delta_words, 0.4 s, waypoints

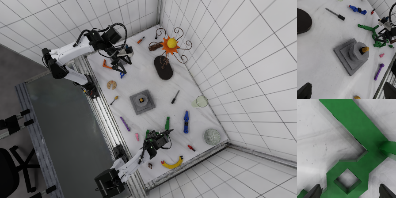R 57 948 -121, 22 96 15, 59 -1 -81, 80. L -137 736 334, 61 61 -50, -23 -47 -85, 99. Camera 976, 0 98 17, 100 0 0

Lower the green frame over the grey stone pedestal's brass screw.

R right 1 down 11 away 2 tipleft 1 close 1 L right 0
